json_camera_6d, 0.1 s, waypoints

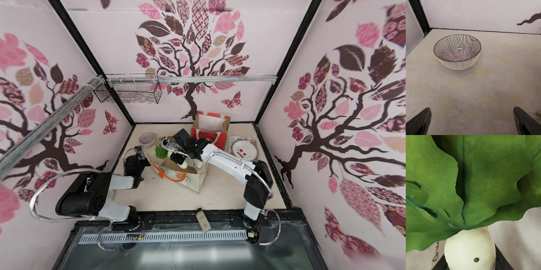R -161 116 660, -64 30 71, 36 -70 62, 40. L -392 136 826, -9 -45 89, 99 -8 6, 96. Camera 799, 0 -64 -77
{"right": {"position": [-0.161, 0.116, 0.660], "rotation": [-0.680, -0.653, -0.333, 0.364, -0.696, 0.619], "gripper": 0.040}, "left": {"position": [-0.392, 0.136, 0.826], "rotation": [-0.046, -0.888, -0.458, 0.995, -0.082, 0.059], "gripper": 0.096}}

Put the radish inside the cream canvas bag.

{"right": {"position": [-0.167, 0.145, 0.703], "rotation": [-0.725, -0.625, -0.290, 0.364, -0.705, 0.608], "gripper": 0.034}, "left": {"position": [-0.392, 0.136, 0.826], "rotation": [-0.046, -0.888, -0.458, 0.995, -0.082, 0.059], "gripper": 0.096}}
